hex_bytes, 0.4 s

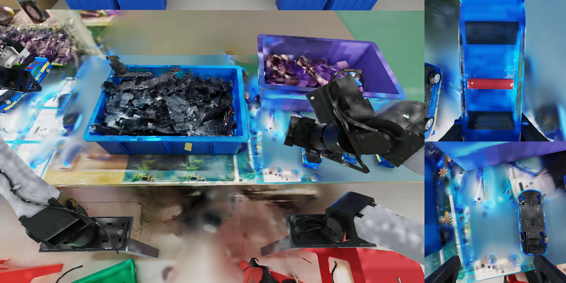R 242 426 291, 3 83 56, 97 12 -23, 85. L -603 464 514, 5 89 46, 99 3 -15, 50. Camera 556, 1 84 54, 100 -1 0

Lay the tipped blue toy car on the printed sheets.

7579338E37DB8A579912073E7739D58057DC7E2E7F
